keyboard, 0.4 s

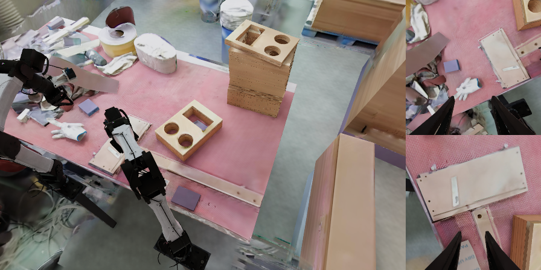R -340 916 558, -20 94 27, 68 -6 73, 41. L -571 752 691, 24 91 33, 59 13 -80, 64. Camera 1016, 0 83 56, 100 0 0

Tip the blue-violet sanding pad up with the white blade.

R> d41 r18 w9 i3 e1 j3 L> a5 f14 k1 e8 j3 x8
